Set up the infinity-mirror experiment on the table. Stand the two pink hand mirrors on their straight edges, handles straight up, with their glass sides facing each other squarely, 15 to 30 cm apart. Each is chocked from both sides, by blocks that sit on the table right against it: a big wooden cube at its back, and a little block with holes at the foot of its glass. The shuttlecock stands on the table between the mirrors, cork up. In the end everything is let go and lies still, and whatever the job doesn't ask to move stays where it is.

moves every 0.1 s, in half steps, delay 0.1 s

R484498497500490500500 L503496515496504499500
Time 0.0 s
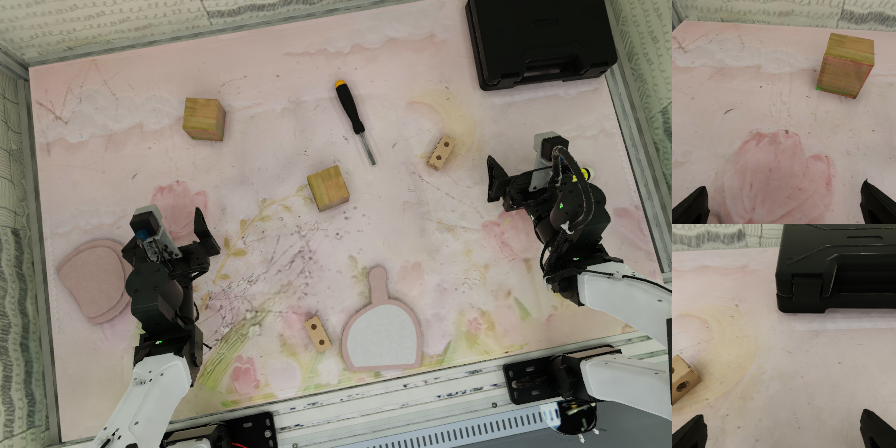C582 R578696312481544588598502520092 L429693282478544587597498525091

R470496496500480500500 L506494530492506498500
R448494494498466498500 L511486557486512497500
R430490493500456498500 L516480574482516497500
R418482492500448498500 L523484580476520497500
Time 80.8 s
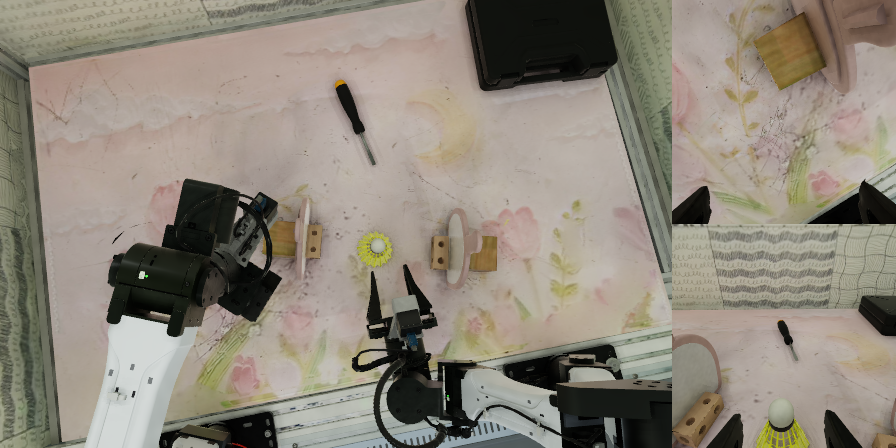C582 R519679259482507598598499519049 L464667257506600507585499447089

hold
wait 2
R514512501494500497495
R530524502489500494495
R548540505482502488494
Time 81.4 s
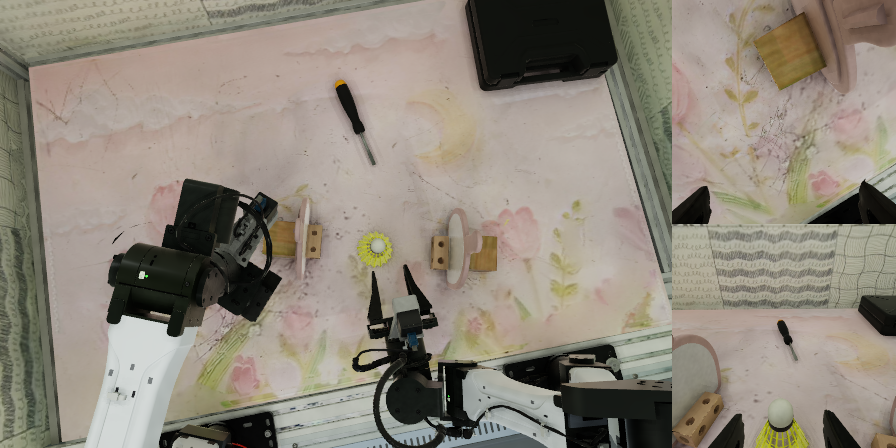C582 R520678259482508598598499518045 L464667257506600507585499447089

R562562508477502481494
R570586516473508472494
R573598520470512468494
R568598527466522467494
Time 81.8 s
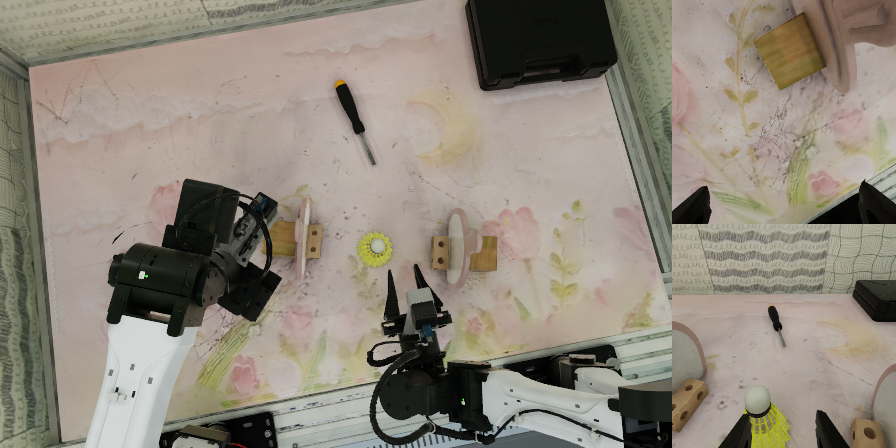C582 R528684261485520597598494516036 L464667257506600507585499447089

R556586529465528471494
R541566520472522476494
R544570517473526472494
R544568515473530472494
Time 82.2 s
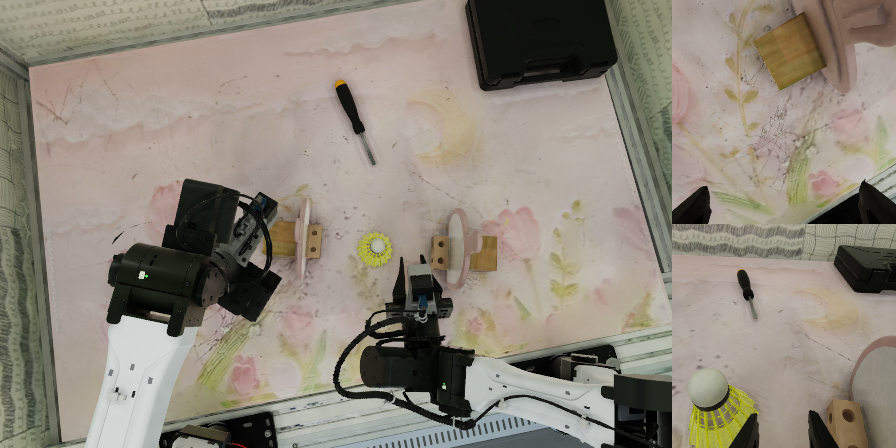C582 R531692265498534594599487506028 L464667257506600507585499447089

R534556515478528477494
R539552511480530478494
R544546506480530478494
R540544506482530478494
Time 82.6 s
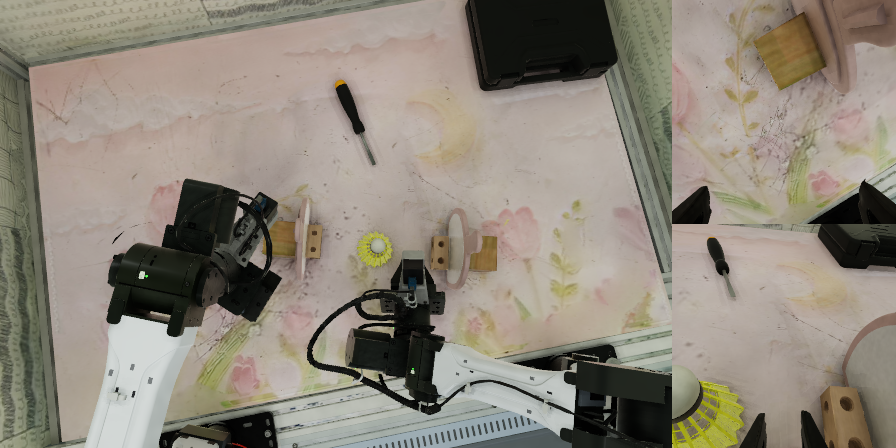C582 R531697267513542590598482495019 L464667257506600507585499447089

R540536504485524481494
R543534500485522481494
R541534498485524481494
R539534499485526481495
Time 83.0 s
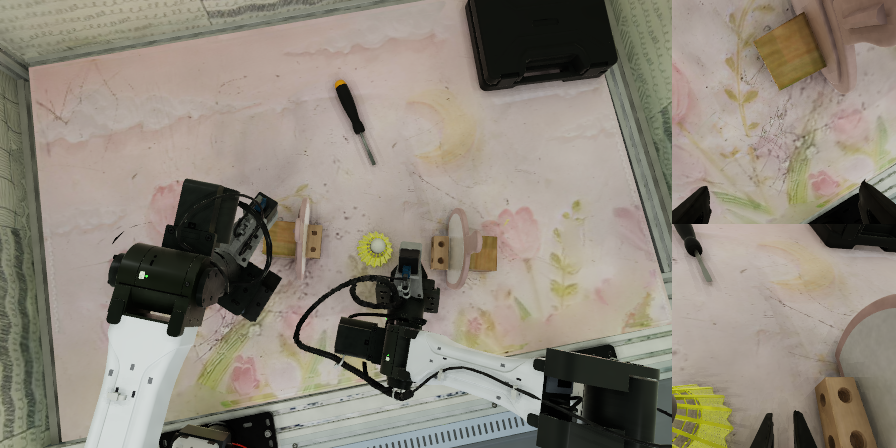C582 R533700268523548585597479486010 L464667257506600507585499447089

R539534497487524481500
R544530496488522479500
R540524495491516482500
R535518497493512482500
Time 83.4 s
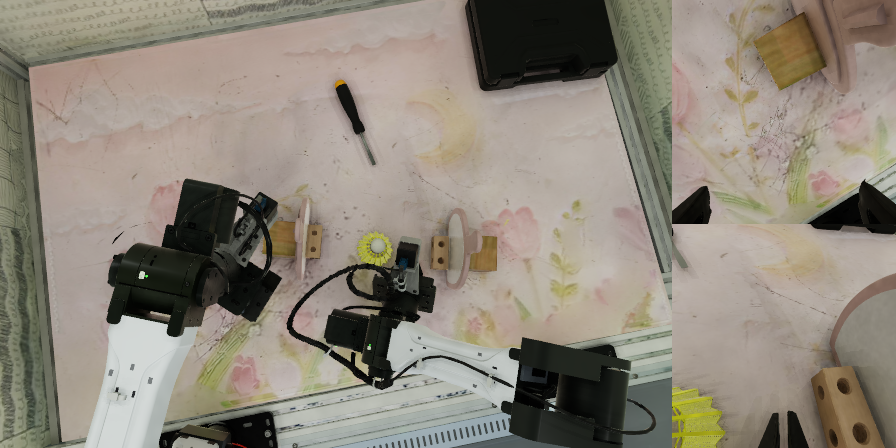C582 R534703268532551580595476478005 L464667257506600507585499447089

R533516498495508485500
R529516499495506485500
R529516499497504485500
R527516499497504485500
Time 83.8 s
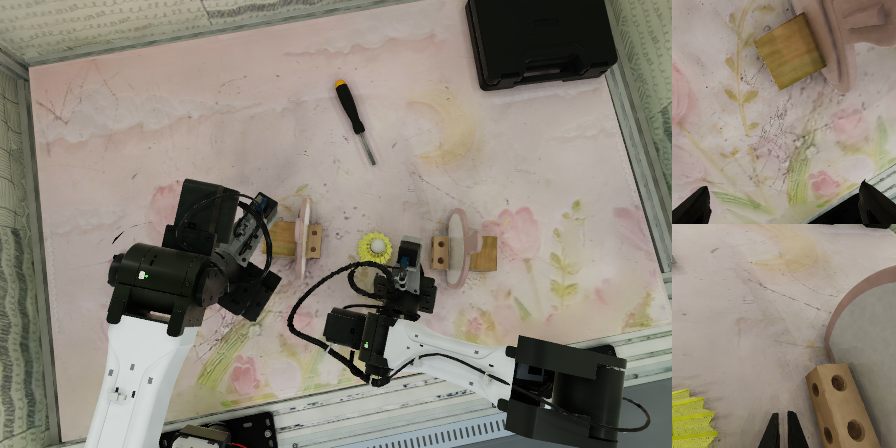C582 R535703268534551579594474476005 L464667257506600507585499447089

R525514499496504487500
R518508499498502489500
R511504498
R506502499
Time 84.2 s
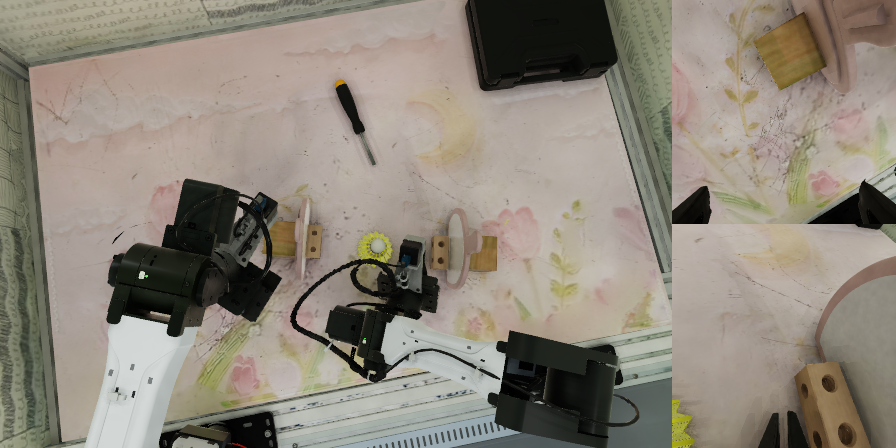C582 R538704268537550578592470475005 L464667257506600507585499447089

hold
hold
hold
hold
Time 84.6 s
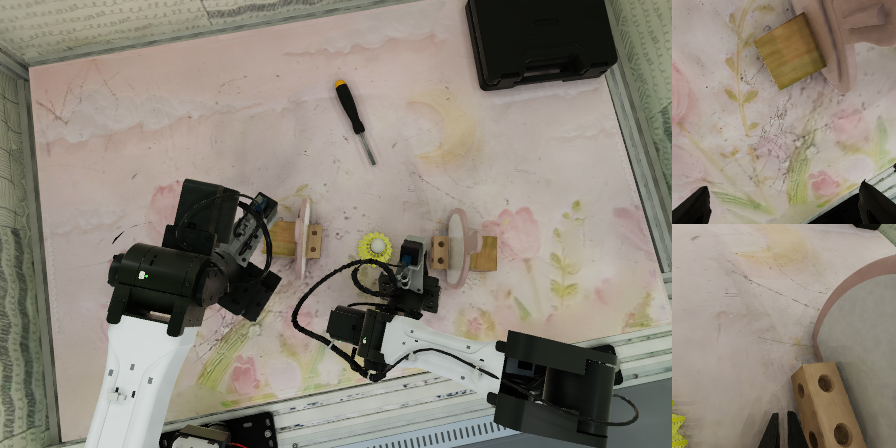C582 R538705268538550578592469475005 L464667257506600507585499447089

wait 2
R506502499
R510502500
R514502501
R506498501
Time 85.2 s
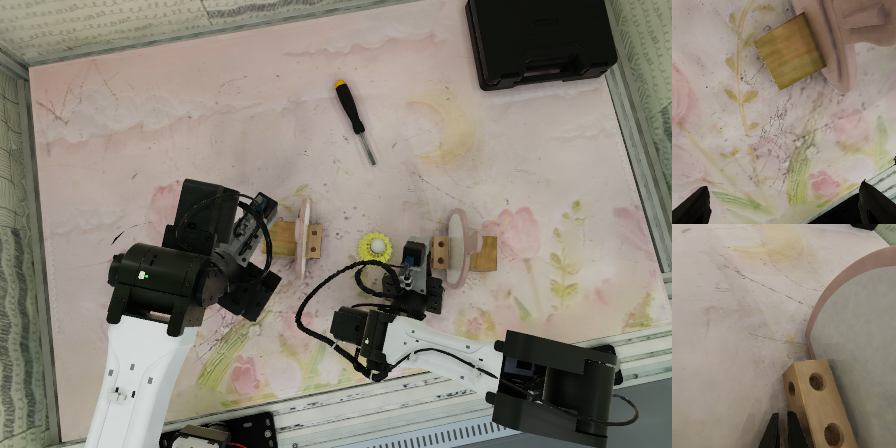C582 R541706267539550577591466476005 L464667257506600507585499447089

R499494504503500507500
R497490506502500509500
R499490504502500509500
R499488504503500507500
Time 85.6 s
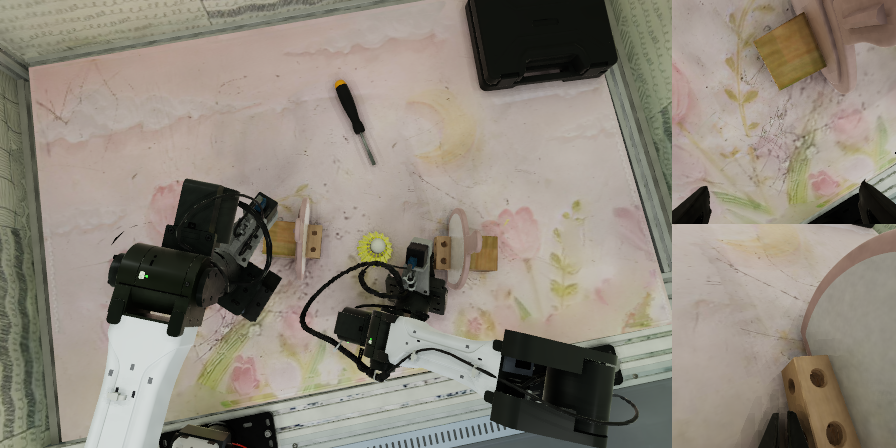C582 R542707267539549578591466476005 L464667257506600507585499447089

R499488504501500506500
R499488504501500506500
R501488504501500506500
R502488502501500506500
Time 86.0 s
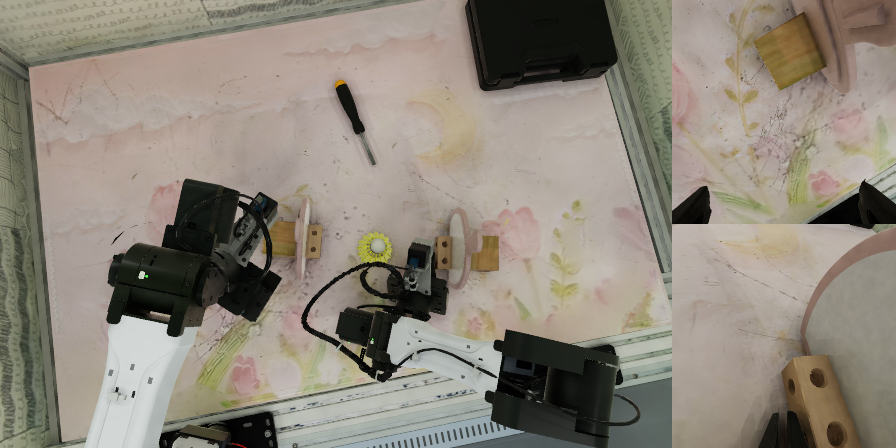C582 R543707267539549578591467476005 L464667257506600507585499447089

R499488504499500506500
R497488504499500506500
R497488504499500506500
R497488504498500508500
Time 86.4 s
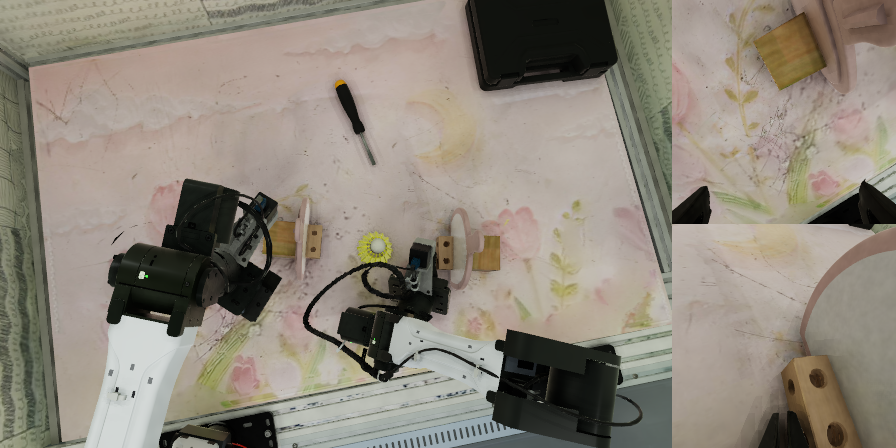C582 R543707267539549578591467475005 L464667257506600507585499447089

R496488501499500506500
R494492501
R496498499
R496500499
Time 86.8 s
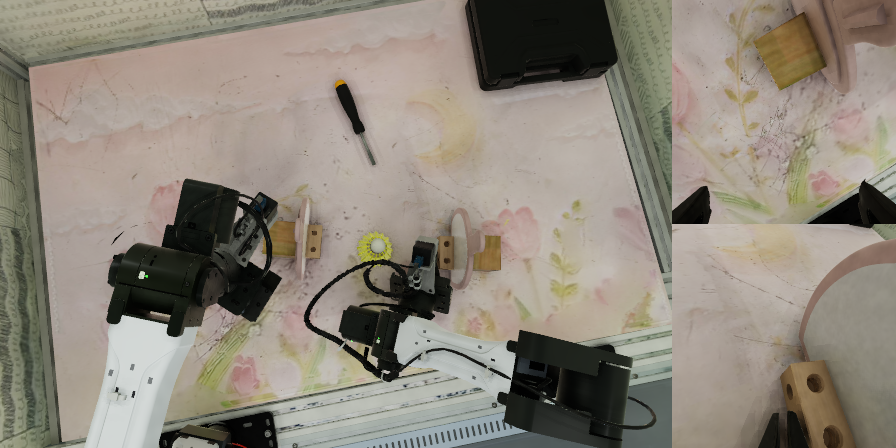C582 R543706268538550578592468476005 L464667257506600507585499447089

R496498499
R496498499
R496498499
hold
R496498501
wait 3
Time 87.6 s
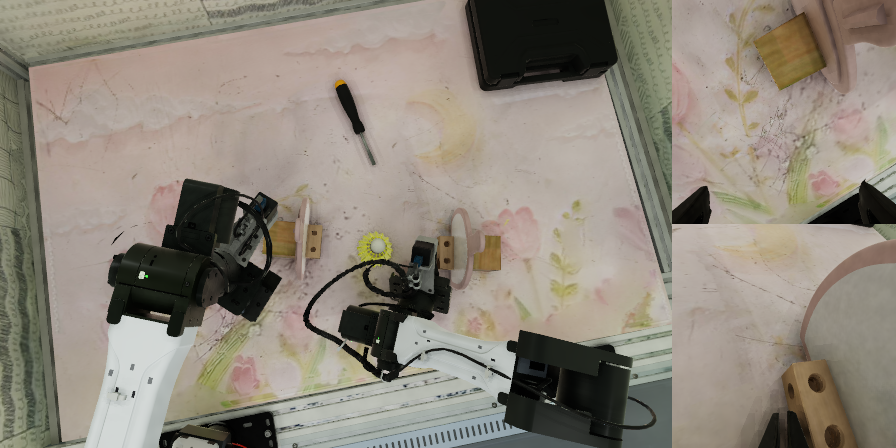C582 R543705268538550578592469476005 L464667257506600507585499447089

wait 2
R494494501
R485490501
R475478501508492502500
R472468499516482503500
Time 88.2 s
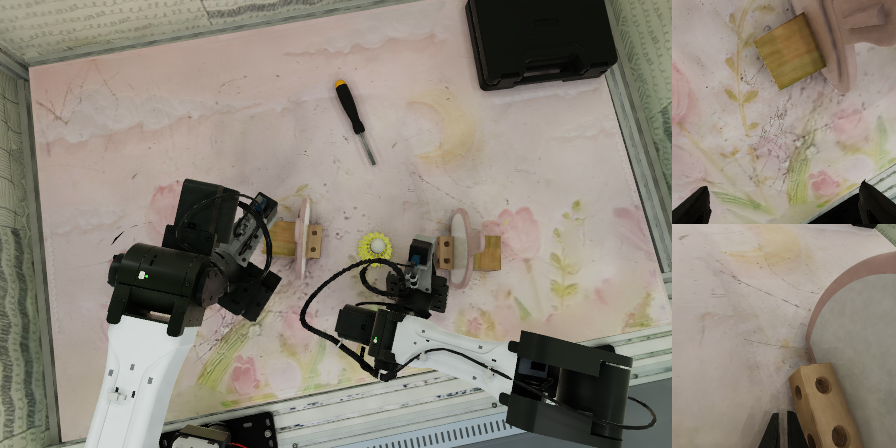C582 R540704268537551578593471475005 L464667257506600507585499447089

R467458494524472505500
R458444494533464510500
R458438494536460513540
R461436492537460517540
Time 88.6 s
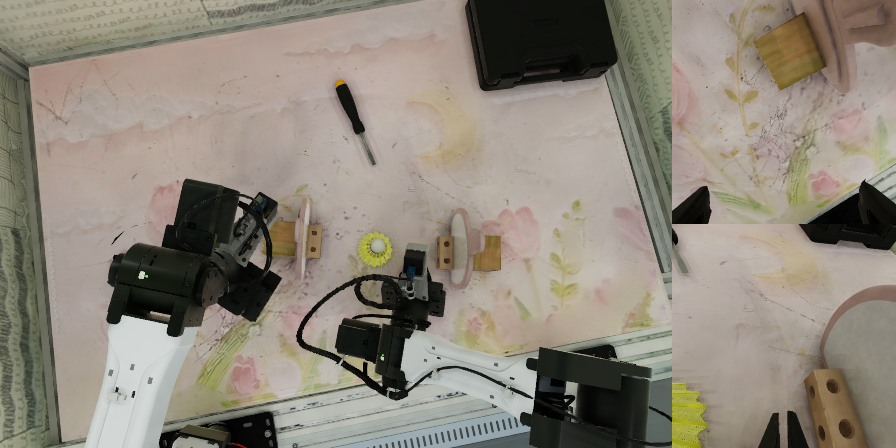C582 R535698266522544587596477488024 L464667257506600507585499447089

R460434486537462521525
R457432480538464524505
R455430471540468526500
R456430465541472528500
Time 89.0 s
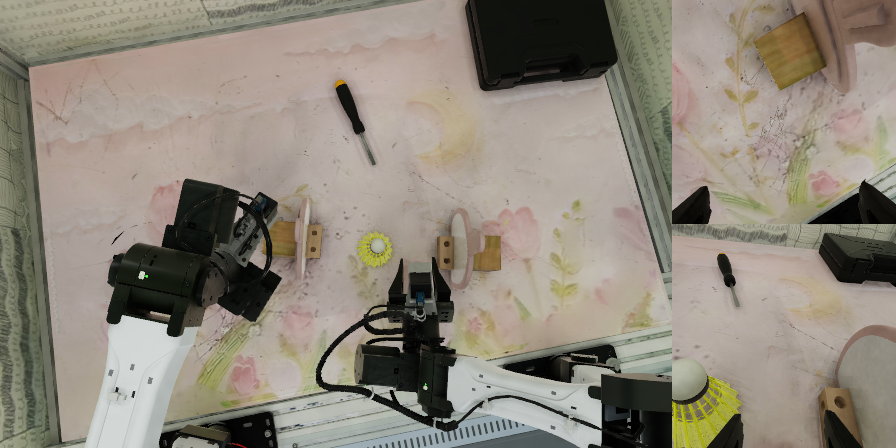C582 R531688261497530595599486508048 L464667257506600507585499447089

R464444477532484524500
R477460492521494518500
R485472501513502515500
R496484501508502510500
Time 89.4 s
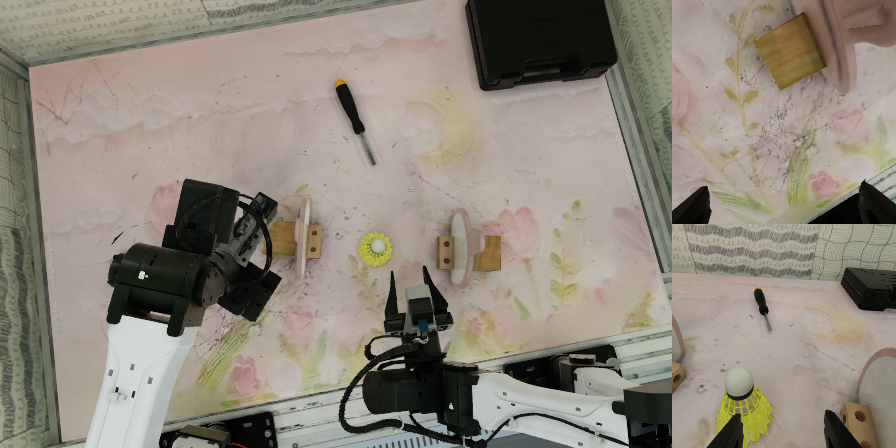C582 R527684259489522597599491513048 L464667257506600507585499447089

R502490500507502507500
R504492501505502507500
R502494500505502507500
R500494500503502507500
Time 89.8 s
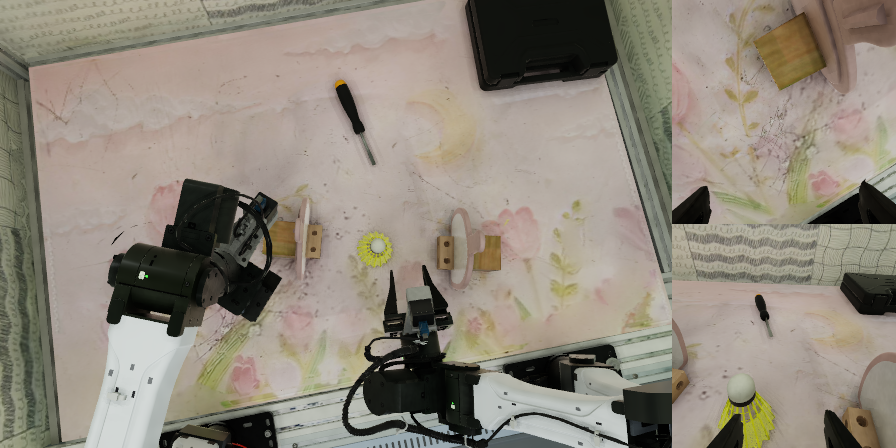C582 R527683260489519597599493512048 L464667257506600507585499447089

hold
hold
hold
hold
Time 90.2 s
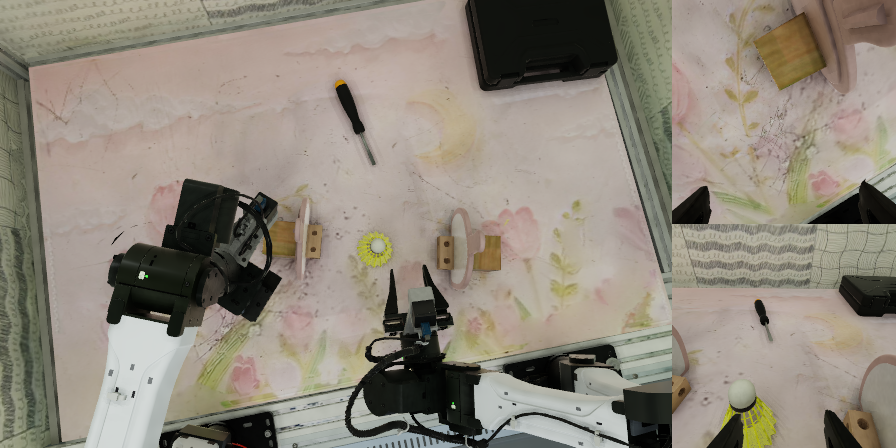C582 R527682260489518598599494512048 L464667257506600507585499447089

hold
hold
hold
hold
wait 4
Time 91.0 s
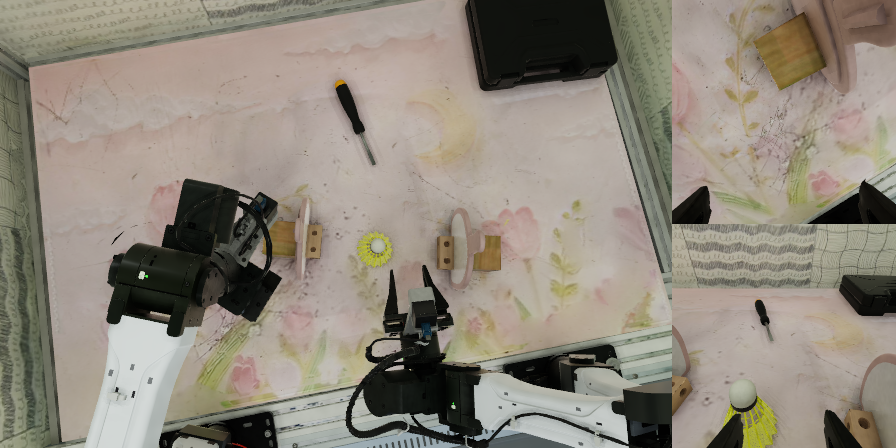C582 R527682260489518598599495512048 L464667257506600507585499447089

hold
hold
hold
hold
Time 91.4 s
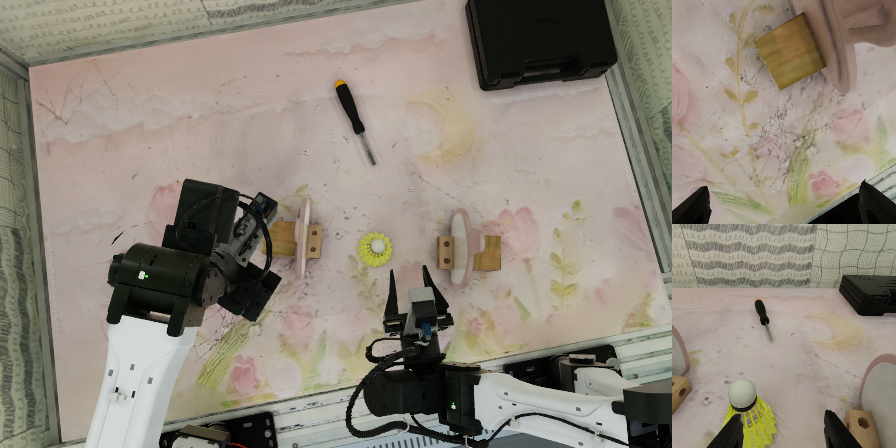C582 R527682260489518598599495512048 L464667257506600507585499447089

done
